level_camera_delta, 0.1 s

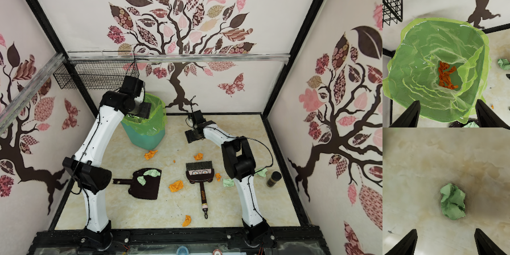R 14 838 642, -23 86 46, 92 3 40, 74. L -240 582 600, -5 76 64, 97 19 -14, 70. Camera 901, 0 76 65, 100 0 0

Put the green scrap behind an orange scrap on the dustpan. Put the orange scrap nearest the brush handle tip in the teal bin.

R500495518507506500501 L532502434495491492501
